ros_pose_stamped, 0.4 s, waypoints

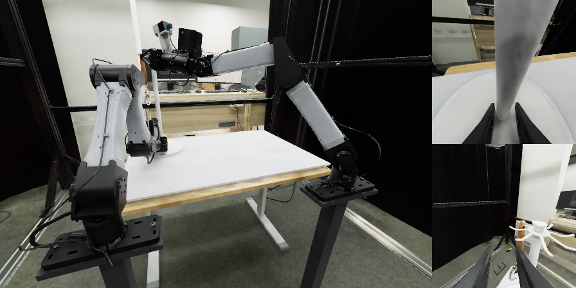R 442 206 398, 68 71 16, 72 -69 0, 39. L 518 192 32, 91 -30 -29, -30 -95 6, 35. Camera -326 180 341, 89 -27 -36, -30 -96 0
right_pose: {position: {x: 0.4417, y: 0.2056, z: 0.3976}, orientation: {x: -0.597, y: -0.256, z: -0.699, w: 0.299}}
right_gripper: {position: 0.0394}
left_pose: {position: {x: 0.5180, y: 0.1917, z: 0.0323}, orientation: {x: 0.796, y: -0.103, z: 0.585, w: 0.115}}
left_gripper: {position: 0.0346}

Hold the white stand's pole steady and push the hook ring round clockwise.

right_pose: {position: {x: 0.4056, y: 0.1653, z: 0.4100}, orientation: {x: -0.588, y: -0.253, z: -0.705, w: 0.305}}
right_gripper: {position: 0.0404}
left_pose: {position: {x: 0.5146, y: 0.1933, z: 0.0644}, orientation: {x: 0.763, y: -0.120, z: 0.627, w: 0.104}}
left_gripper: {position: 0.0596}
